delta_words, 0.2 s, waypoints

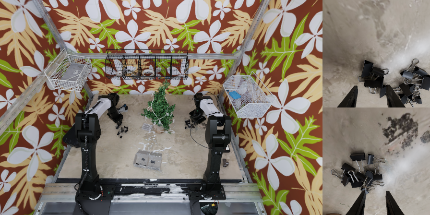R 244 829 538, -2 100 1, 58 2 -81, 30. L -322 857 566, 1 100 1, 77 0 -64, 38. Camera 891, 0 77 64, 100 0 0

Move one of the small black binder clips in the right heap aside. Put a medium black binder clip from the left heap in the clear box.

R right 3 down 29 away 1 tipnear 1 ccw 1 open 1 L down 10 near 2 tipnear 1
